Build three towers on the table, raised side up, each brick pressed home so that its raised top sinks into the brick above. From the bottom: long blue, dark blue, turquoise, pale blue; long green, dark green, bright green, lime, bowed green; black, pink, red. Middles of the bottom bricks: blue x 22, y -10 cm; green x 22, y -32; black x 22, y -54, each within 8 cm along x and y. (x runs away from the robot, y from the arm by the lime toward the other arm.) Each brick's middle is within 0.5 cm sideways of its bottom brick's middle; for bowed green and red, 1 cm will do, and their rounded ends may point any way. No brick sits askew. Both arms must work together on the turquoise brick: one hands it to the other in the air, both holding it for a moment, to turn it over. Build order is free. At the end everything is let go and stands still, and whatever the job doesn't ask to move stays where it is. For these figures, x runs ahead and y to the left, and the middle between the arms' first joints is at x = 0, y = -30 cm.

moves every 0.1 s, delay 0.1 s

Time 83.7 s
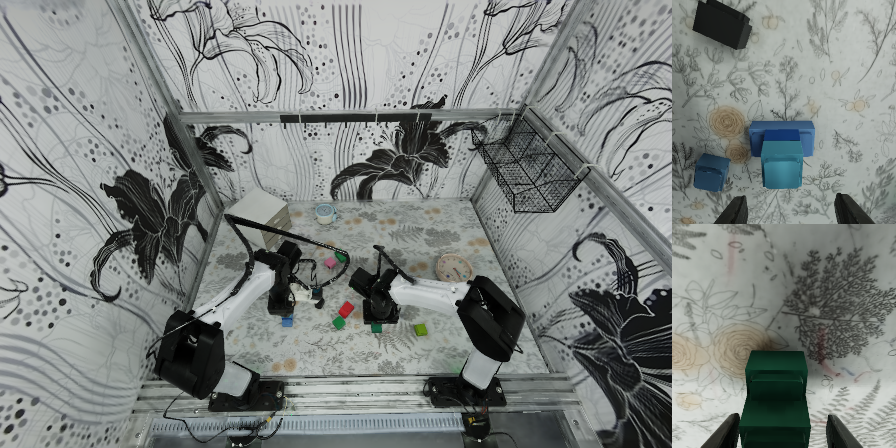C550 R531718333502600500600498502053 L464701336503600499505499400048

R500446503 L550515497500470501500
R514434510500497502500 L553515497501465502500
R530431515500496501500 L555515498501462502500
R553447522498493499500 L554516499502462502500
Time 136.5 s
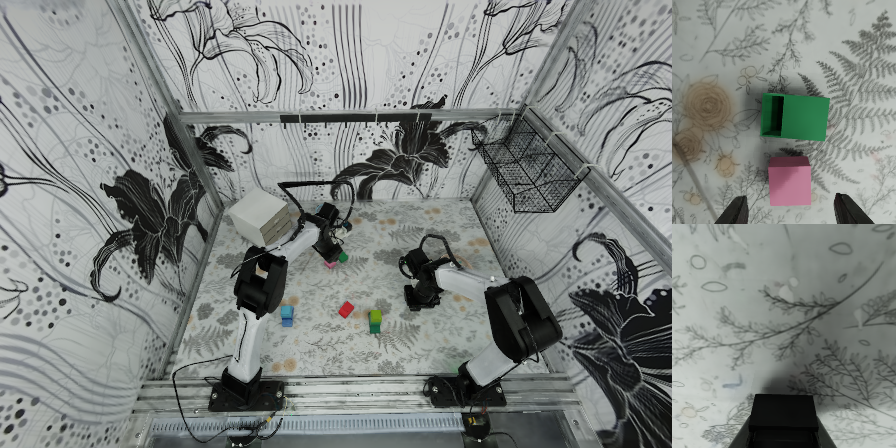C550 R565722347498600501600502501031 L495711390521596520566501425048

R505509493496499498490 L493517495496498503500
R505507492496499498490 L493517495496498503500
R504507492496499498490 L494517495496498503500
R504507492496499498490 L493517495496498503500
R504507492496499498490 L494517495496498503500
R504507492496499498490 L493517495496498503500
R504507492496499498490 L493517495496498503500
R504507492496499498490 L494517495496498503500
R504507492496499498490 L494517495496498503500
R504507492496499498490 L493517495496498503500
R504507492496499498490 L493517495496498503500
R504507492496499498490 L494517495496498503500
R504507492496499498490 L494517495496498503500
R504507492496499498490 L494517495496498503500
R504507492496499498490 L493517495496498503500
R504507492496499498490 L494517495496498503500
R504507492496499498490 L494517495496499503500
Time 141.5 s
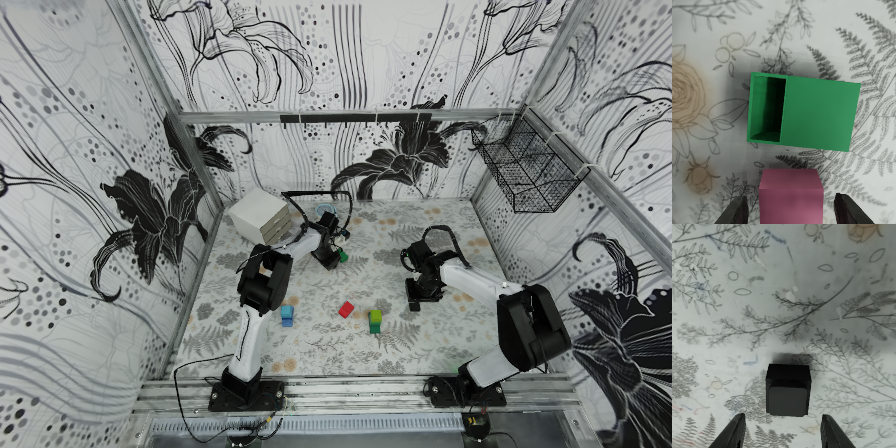C550 R564712348497600504600503502047 L493721389518597517568500427048

R502493496
R501493496
R501493496
R501493496
R501493496
R502493496
R501495497
R501497497
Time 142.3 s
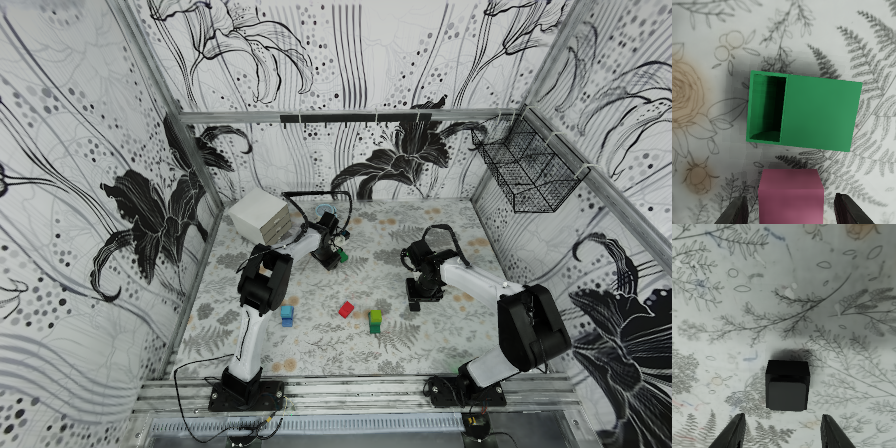C550 R564711348498600503600502502047 L493721389518597517568500427048

R501498497
R501498498
R501498498
R500498499
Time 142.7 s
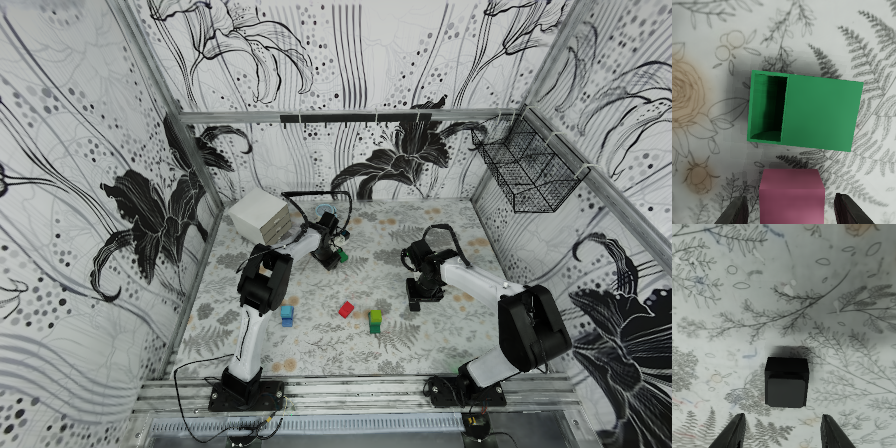C550 R564711348498600503600502502047 L493721389518597517568500427048

R500498499
R501498499
R501498499
R498489498501498501513 L500500500500500500460
R495480496503497502513 L500500500500500500460
R486469493510492508507 L500500500500500500470
R478463490516486513500 L500500500500500500470
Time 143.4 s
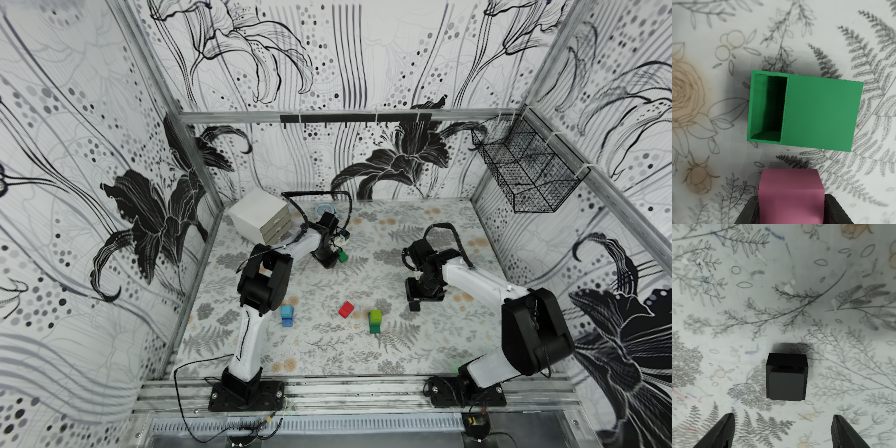C550 R564707348496600507600504502059 L493721389518597517568500427031

R471463485522479518500 L500500500500500500470
R469469481524475520500
R467473484526473522500 L500490499
R465473489528472523500 L500481499
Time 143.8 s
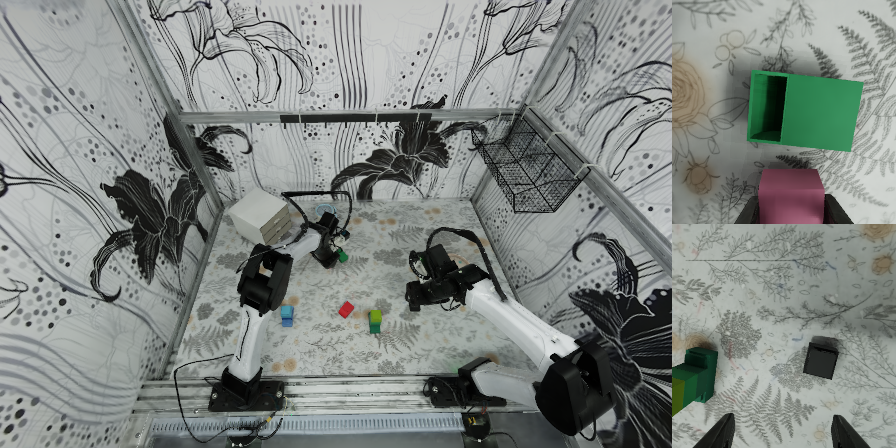C550 R557694342474592530595519524059 L493721389518597517568500427031

R463471493530471524500 L504464487496498494490
R462469494532470525500 L508446476493496487490
R462467494534469525500 L515432462488492475490
R462464494535469526500 L520423453485489466490
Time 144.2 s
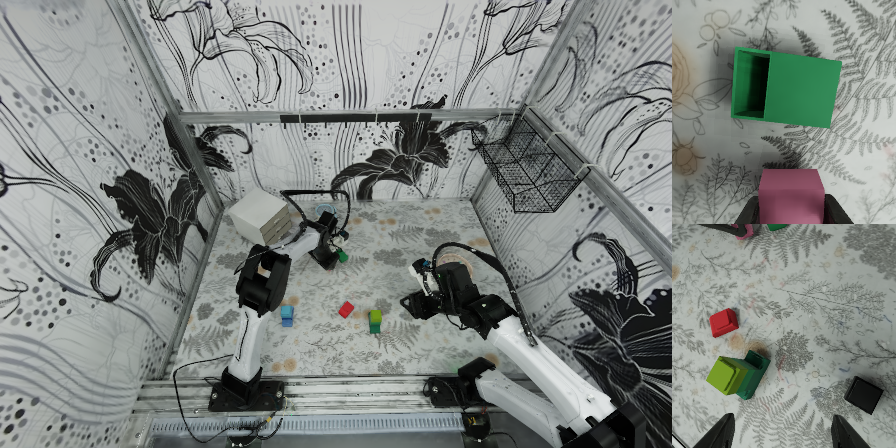C550 R549686337445571543579528554059 L494715383524596511571490430031

R463460493536469526500 L521430445480488460490
R463456492537469527500 L522440444476487458490
R462452490537470527500 L524447446474488457490
R462450488537471526500 L526445450475488456490
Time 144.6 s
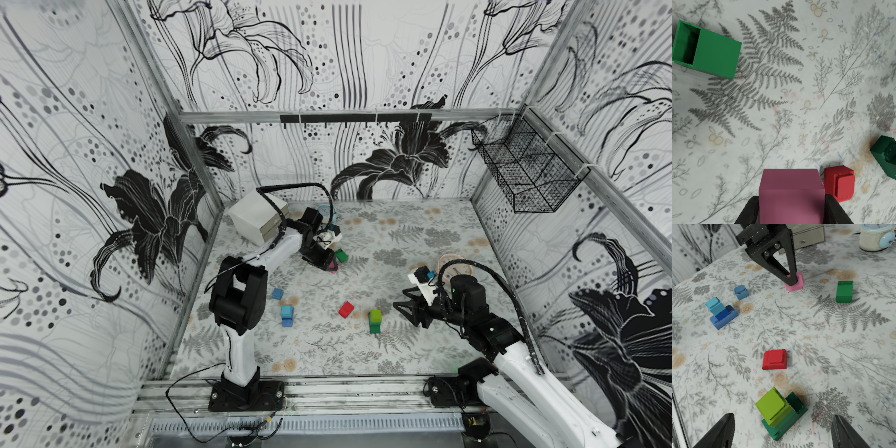C550 R540677334419540543555524580059 L497699367556583498570451448031

R464450488534474524500 L527440454478488454490
R466450487532476522500 L527435457480488454490
R468458489526481518500 L524436465484489457490
R472465491521485515500 L522438472487491461490
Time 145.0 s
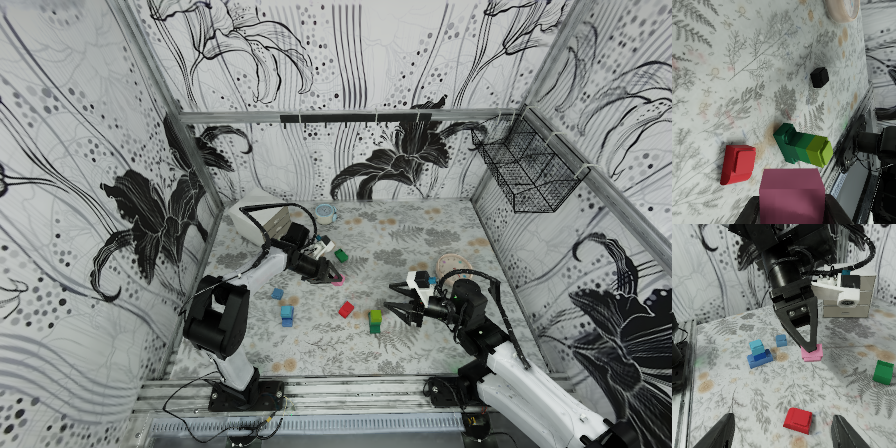C550 R531667332406513531533510594059 L502689352584554494552418476031

R475474494516491511500 L520442478490494467490
R478481497511495507500 L518445481493496471490
R485487499507497505500 L517447481495497474490
R493489502506500504500 L516449480497498476490
